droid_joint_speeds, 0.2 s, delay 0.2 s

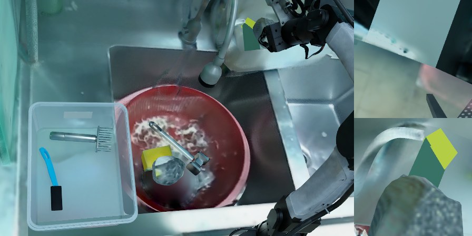R joints -27 105 90 -45 -4 -27, 415 -512 496, 49 -17 -85, -3 -98 18, 45. L joints 41 91 110 -90 18 37, 270 478 621, 44 -2 -90, 1 -100 3, 92. Camera 75 193 1175, 28 -45 -85, -46 -84 29

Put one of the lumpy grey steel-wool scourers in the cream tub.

[-0.11, 0.58, 0.81, -0.37, 0.00, 0.14, 0.55, 0.00, 0.00, 0.00, 0.00, 0.00, 0.00, 0.00]
